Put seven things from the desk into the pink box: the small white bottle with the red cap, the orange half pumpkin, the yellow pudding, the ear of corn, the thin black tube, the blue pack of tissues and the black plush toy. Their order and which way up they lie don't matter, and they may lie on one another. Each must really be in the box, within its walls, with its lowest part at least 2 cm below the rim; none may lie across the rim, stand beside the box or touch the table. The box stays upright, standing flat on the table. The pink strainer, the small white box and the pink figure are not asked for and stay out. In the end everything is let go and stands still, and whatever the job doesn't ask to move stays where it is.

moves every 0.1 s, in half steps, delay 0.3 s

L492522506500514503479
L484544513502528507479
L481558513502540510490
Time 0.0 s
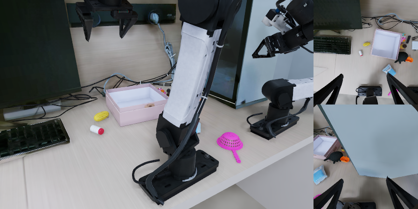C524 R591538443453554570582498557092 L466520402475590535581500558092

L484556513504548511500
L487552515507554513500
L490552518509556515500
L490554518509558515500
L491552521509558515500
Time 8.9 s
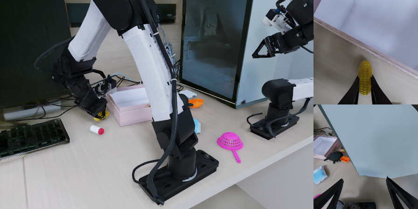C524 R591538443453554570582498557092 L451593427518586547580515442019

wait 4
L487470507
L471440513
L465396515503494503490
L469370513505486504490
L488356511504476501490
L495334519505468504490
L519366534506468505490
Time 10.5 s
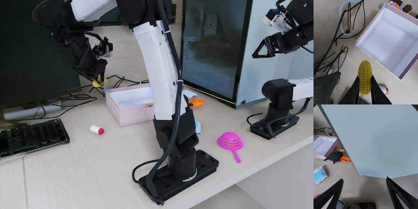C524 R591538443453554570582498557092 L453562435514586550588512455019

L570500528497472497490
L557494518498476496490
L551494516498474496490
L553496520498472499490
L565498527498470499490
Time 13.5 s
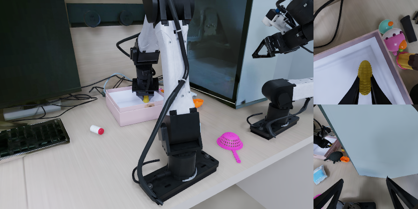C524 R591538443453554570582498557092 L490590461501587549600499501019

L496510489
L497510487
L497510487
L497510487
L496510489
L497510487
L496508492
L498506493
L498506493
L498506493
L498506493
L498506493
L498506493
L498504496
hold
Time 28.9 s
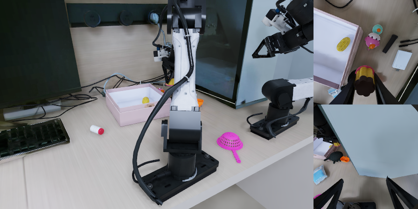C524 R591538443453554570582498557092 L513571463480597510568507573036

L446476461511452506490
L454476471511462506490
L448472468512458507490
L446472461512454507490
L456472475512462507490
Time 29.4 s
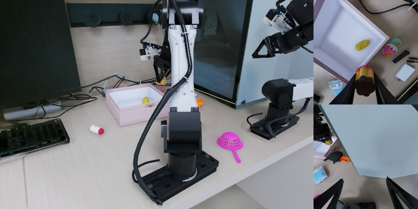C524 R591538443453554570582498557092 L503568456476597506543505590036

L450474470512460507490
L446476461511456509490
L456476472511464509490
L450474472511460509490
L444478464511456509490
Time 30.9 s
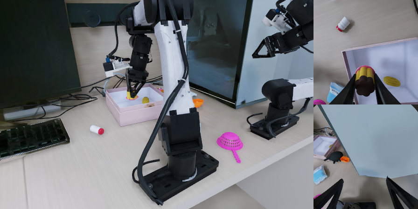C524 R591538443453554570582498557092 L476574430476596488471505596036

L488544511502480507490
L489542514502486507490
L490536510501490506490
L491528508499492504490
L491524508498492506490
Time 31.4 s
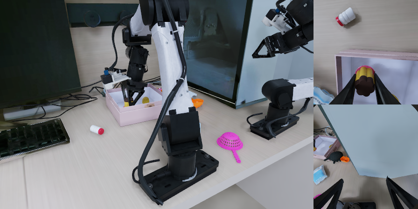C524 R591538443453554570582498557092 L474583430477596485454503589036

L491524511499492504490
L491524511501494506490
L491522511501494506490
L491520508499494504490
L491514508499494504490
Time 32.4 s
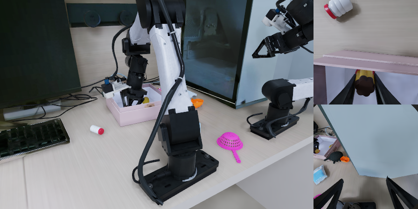C524 R591538443453554570582498557092 L474590430477596484450503587036

L492504509501496506490
L492504509501496506490
L492504509501498506490
L492502509
L494500508
L495498509
L495498509
L495498509
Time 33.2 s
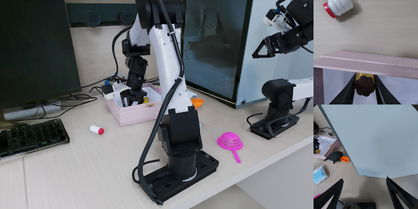C524 R591538443453554570582498557092 L473591430477596483449503586036

L496498507
L495498509
L495498509
L495498509
L495498509
L495498509
L496496507
L498496509
L498498509
L498498509
L498496509
L498496509502500501514
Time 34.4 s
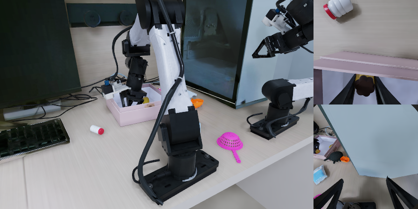C524 R591538443453554570582498557092 L473592430476596483449503586036

L498496509502500501513
L499496507502500501511
L500496510
L500494510
L501494508
L500494510
L500494510
L500494510
L501494508
L501494508
L499496507
L501496506
L501496506
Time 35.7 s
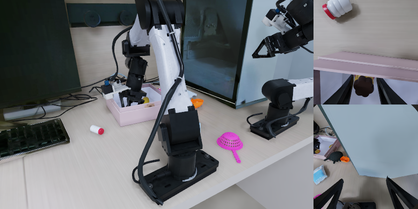C524 R591538443453554570582498557092 L473592430476595483448502586047

L501496506
L501496506
L501496506
L501496506
L501496506
L499496504
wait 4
L497476510
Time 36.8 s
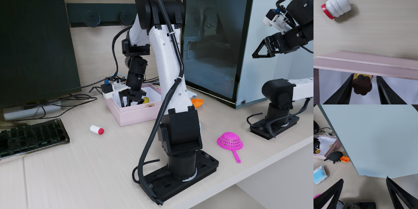C524 R591538443453554570582498557092 L472591431475595483448501586047

L493450518
L492428519501510498500
L494420513501520498500
L497418503501536498500
L497410500504546498500
L493406484505554497500
L487408469507558498500
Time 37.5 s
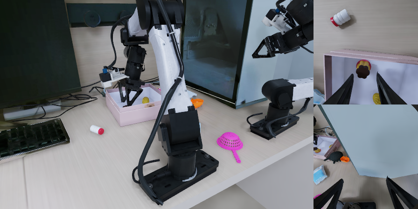C524 R591538443453554570582498557092 L471582434475595483452503588047

L481434444504558495500
L482464424499560494500
L486494416496562492500
L493506417495564491500
L496512417495564491500
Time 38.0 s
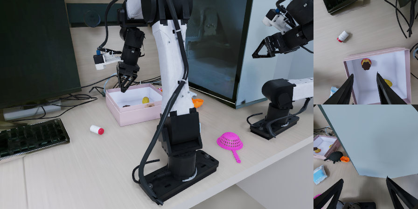C524 R591538443453554570582498557092 L468567430472596494479500598047

L498514421498566490500
L498518421498566490500
L499522425498568490500
L499530435498566490500
L499532448499562492500
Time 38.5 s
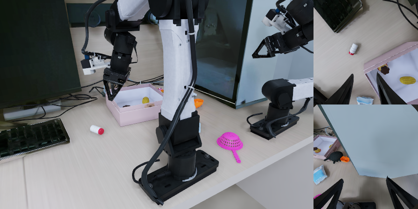C524 R591538443453554570582498557092 L463569414473596502511501599047

L503530461501554493500
L505528478501544493500
L506526489504536493500
L505524497505528494500
L509528495504522493500
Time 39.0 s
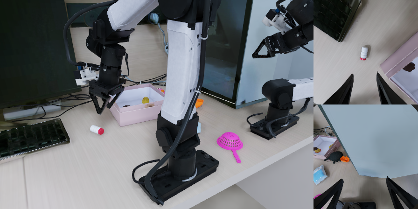C524 R591538443453554570582498557092 L459574402477597507541503591047

L512528494502518491500
L511530493500516490500
L511532493500514490500
L509532492501514493500
L513528493501512493500
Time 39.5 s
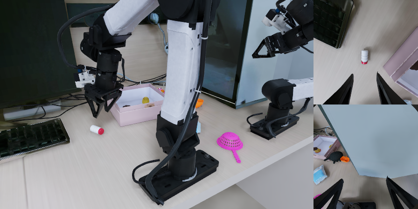C524 R591538443453554570582498557092 L457577402477597511552502586047

L516520493501510493500
L518516494502508491500
L515516494502506491500
L515516494502506491500
L515514494502506491500
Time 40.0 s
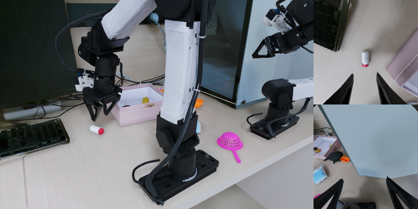C524 R591538443453554570582498557092 L456580402478597511555503583047

L517514495502504491500
L517512495502504491500
L517512495502504494500
L517512495502504494500
L517512495502504494500
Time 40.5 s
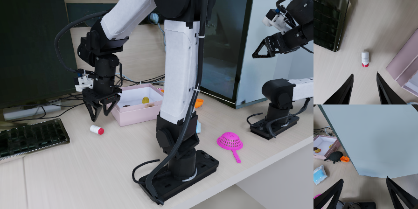C524 R591538443453554570582498557092 L456580402479597511556503583047

L517512495502504494500
L517512495502504494500
L513506497502504494500
L507500501
hold
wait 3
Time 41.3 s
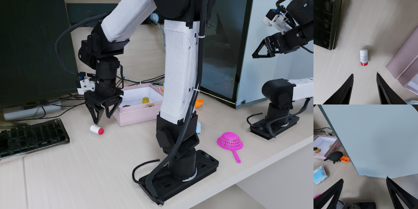C524 R591538443453554570582498557092 L458582401481598512557501582047

L489518501501498498511
L482534503500494497511
L481546505497494495506
L493542499495496493500
L492534501497494495500
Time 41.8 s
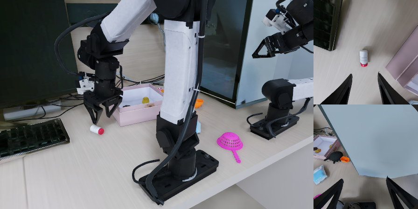C524 R591538443453554570582498557092 L457582402481597513557500582055

L490528502497494497500
L492532504497494495500
L492528504497494497500
L491524505498492499500
L489520504498492499500
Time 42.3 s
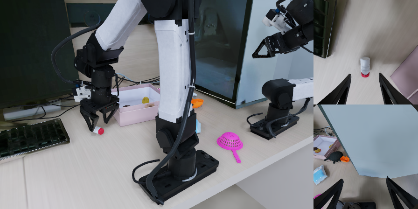C524 R591538443453554570582498557092 L454589402483598511556500583058

L490522502497492497500
L490522502497492497500
L489514504498492499500
L489506504500494500500
L489502504500494500500
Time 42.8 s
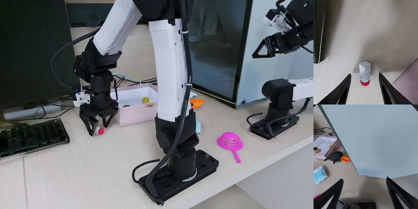C524 R591538443453554570582498557092 L453593403484598510555500584058

L489502504
L491502505
L489502507
L489500507
L489500507
L489500507
L489500507
L489500507
L489500507
L489500507
L491500505
L493500502
L496500502
L496500502
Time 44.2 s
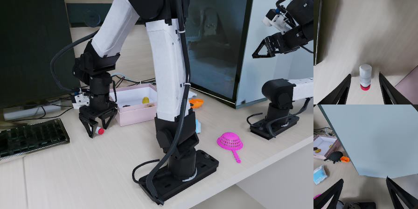C524 R591538443453554570582498557092 L453594403485598509553500585058

L496500502
L496500502
L496500502
hold
hold
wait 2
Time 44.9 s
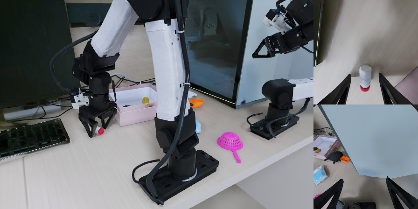C524 R591538443453554570582498557092 L452594404485598509553500585058

L500500500502500501460
L500500500500500500460
L503500497499500502463
L503500497500500500480
L503500497498500499481
L503500497498500499481
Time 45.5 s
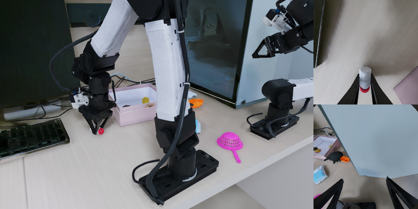C524 R591538443453554570582498557092 L452594404484598510552500585020

L503500497500500500481
L503500497
L503500497
L503500497
L503500497
L503500497
L503500497
L503500497
L503500497
L503500497
L503500497
L503500497
L503500497
L503500497
L504500498
L504500498
L504500498
L504500498
L504500498
L504500498
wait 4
L492472506
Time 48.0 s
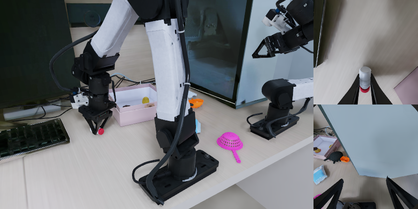C524 R591538443453554570582498557092 L452594404484598510552500585020

L483442515
L476398519502506504490
L466362529508512512490
L477352551510520513490
L487362570511526512490
L504404586510526510490
L519438593508524509490
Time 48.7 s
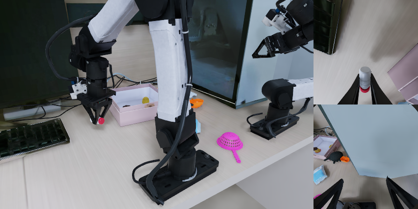C524 R591538443453554570582498557092 L453581403489599506553501584020

L529460591505522504490
L530476589503518503490
L529490591502514501490
L532496591502514501490
L517496565502508501490
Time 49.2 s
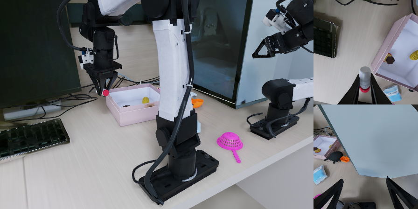C524 R591538443453554570582498557092 L457565417487598512567500574020

L518494564502508501490
L523494573500508503490
L530494589500512503490
L534498595500514503490
L529498594502512504490
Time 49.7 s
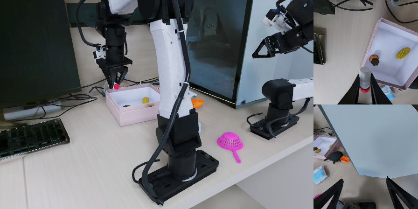C524 R591538443453554570582498557092 L464565430489598513574499568020

L528500592502512504490
L526518586500514503490
L522538580500514503490
L520548573500514503490
L513562557500516503490
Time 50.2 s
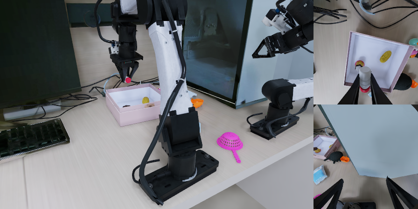C524 R591538443453554570582498557092 L473565447490598515581499559020

L506572541502516504490
L502578523500518503490
L508572506493516499490
L509568508491512498490
L507558516496510499490
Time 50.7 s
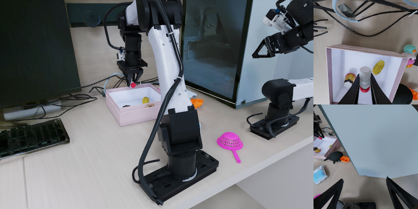C524 R591538443453554570582498557092 L475574458490598519585498553020

L508556519496508499490
L511552514494508501490
L511548514496506499490
L510540513496506499490
L508540512496506499490
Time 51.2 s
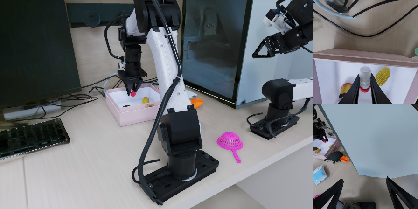C524 R591538443453554570582498557092 L475584460490598518587499550020

L508538512496506499490
L508538512496506499490
L510536513496506499490
L510530510497506500490
L510524510497506500490
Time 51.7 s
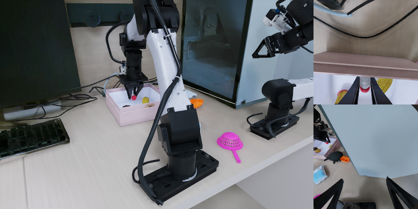C524 R591538443453554570582498557092 L475588461491598517587500549020

L508520509
L508520506
L508520506
L508520506
L508520506
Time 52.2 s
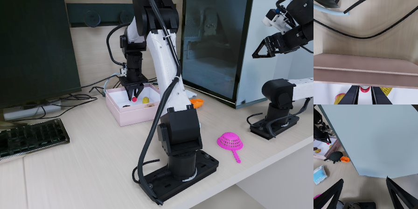C524 R591538443453554570582498557092 L475590462491598517587500549020

L508520506
L505516507
L501506508
L498496509
L497492510
L497492510
L497492510
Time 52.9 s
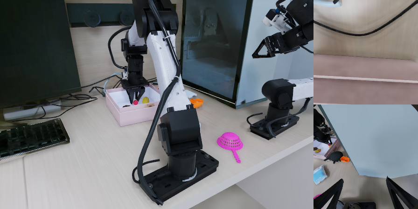C524 R591538443453554570582498557092 L477593461492599515588500547020

L497492510
L497492510
L496492507
L498494506
L497496503
L497496503
L497498503
hold
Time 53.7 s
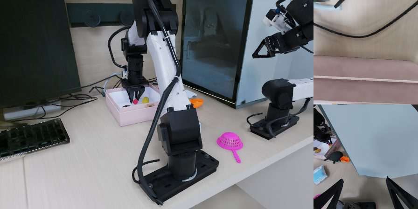C524 R591538443453554570582498557092 L477593462492598516589500547020

hold
hold
L499498502500500500515
L499498502500500500515
L500500500500500500513
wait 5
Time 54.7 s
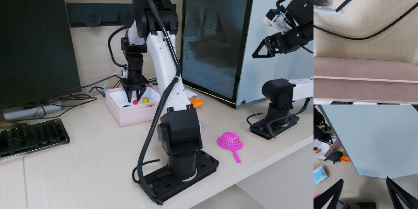C524 R591538443453554570582498557092 L476592463491598516589500546034

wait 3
L498478506
L496456512
L493420518
L492396519506500502500
L497380516508504506500
L503368515509506508500
L529392524510506510500
L553418533512506510500
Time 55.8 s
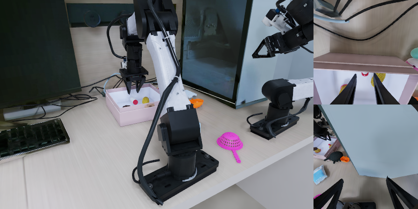C524 R591538443453554570582498557092 L476581464492599513589501546034

L563446528508504509500
L566470523506500508500
L562488522508496506500
L562504519505494507500
L567516516503494505500
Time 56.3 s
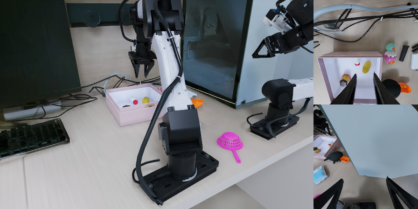C524 R591538443453554570582498557092 L486567469490598517592503539034

L567530513501494506500
L564538511498494506500
L562544509496494507500
L560546512496494507500
L555542511498494506500
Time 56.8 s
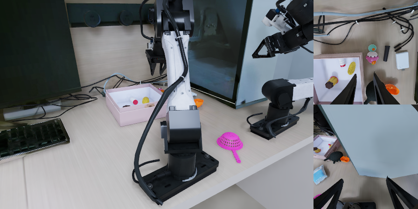C524 R591538443453554570582498557092 L502567475487597523593504536034

L535530508499494504500
L521522515502492504500
L515518517503492505500
L512520520503492505500
L510516519503494503500
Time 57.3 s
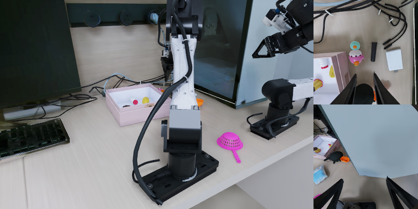C524 R591538443453554570582498557092 L516575478485597521594508533034

L510510516505496504500
L507506516505494504500
L504504514505494504500
L506508512503494503500
L506508512503494503500
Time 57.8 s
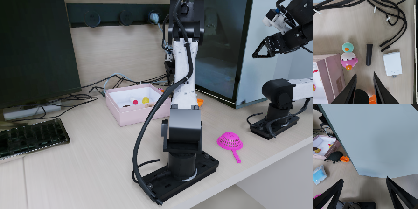C524 R591538443453554570582498557092 L519580481483596521594509533034

L504504514503496503500
L501500511504496501500
L496496507504494501500
L496494505504494501500
L495494503502494501500
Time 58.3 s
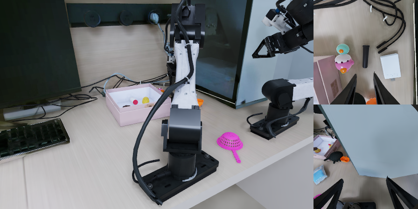C524 R591538443453554570582498557092 L521583482483596521594510533034

L495494503502494501500
L495494503502494501500
L494496501
L494498501
L496498499
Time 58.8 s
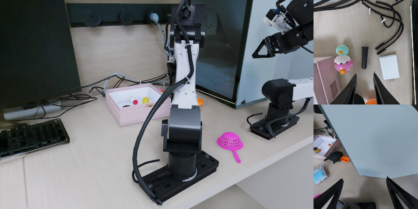C524 R591538443453554570582498557092 L521582483483596522594509533034

L496498499
L496498499
L496498499
L496498499
L494498501
L496498502
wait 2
L494516508
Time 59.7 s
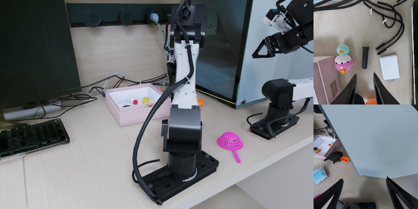C524 R591538443453554570582498557092 L521582483482596522593509535034

L491532514
L489542517497500500500
L487540515
L486530517
L486514514
